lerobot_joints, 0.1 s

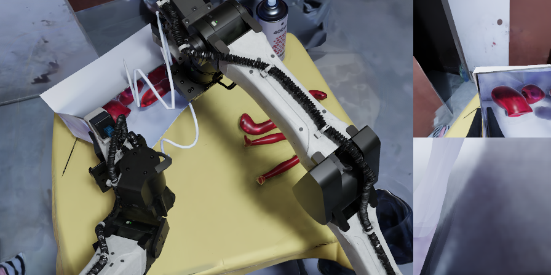R joints 26 131 143 -77 -8 -3, 459 21 204, 30 30 -90, 54 -84 -10, 20. L joints -26 81 37 33 -57 0, 387 200 223, 85 52 -10, 50 -85 -15, 6. Camera 9 -10 861, 45 3 -89, -19 -97 -12
{"right_j1.pos": 26.3, "right_j2.pos": 131.4, "right_j3.pos": 142.7, "right_j4.pos": -77.0, "right_j5.pos": -8.0, "right_j6.pos": -3.5, "right_grip.pos": 21, "left_j1.pos": -25.8, "left_j2.pos": 81.2, "left_j3.pos": 37.2, "left_j4.pos": 33.3, "left_j5.pos": -56.8, "left_j6.pos": -0.3, "left_grip.pos": 6}

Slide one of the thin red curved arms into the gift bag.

{"right_j1.pos": 26.6, "right_j2.pos": 132.3, "right_j3.pos": 143.0, "right_j4.pos": -75.9, "right_j5.pos": -9.0, "right_j6.pos": -2.8, "right_grip.pos": 13, "left_j1.pos": -25.8, "left_j2.pos": 81.2, "left_j3.pos": 37.2, "left_j4.pos": 33.3, "left_j5.pos": -56.8, "left_j6.pos": -0.3, "left_grip.pos": 0}
